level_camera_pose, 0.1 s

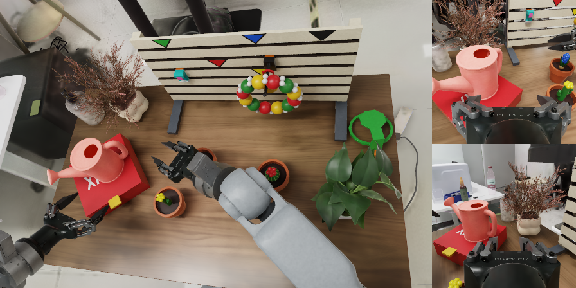R -330 686 300, -79 33 52, 57 4 82, 40. L -507 698 192, 30 60 74, 93 -1 -37, 102. Camera 857, -23 89 39, 97 26 0
R417671325421533552557504582040 L373674298530560574593499463102

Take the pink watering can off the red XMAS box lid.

R412673326421534550555504584040
